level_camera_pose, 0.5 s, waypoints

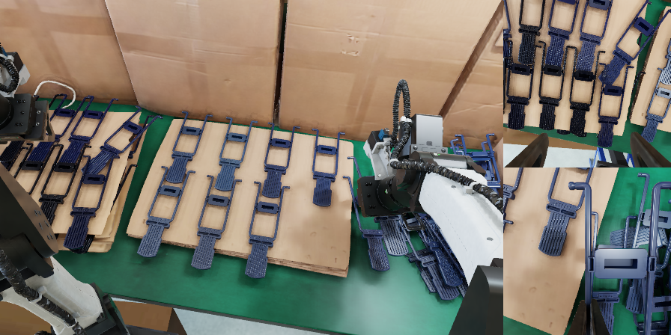R 223 623 388, -12 90 41, 99 8 13, 5. L -387 499 441, -1 94 33, 100 -1 7, 76. Camera 728, 0 80 60, 100 0 0
R556656347488590541599508513005 L403625360499594533600499507076

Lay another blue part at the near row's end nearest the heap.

R533660341502593536599503488000
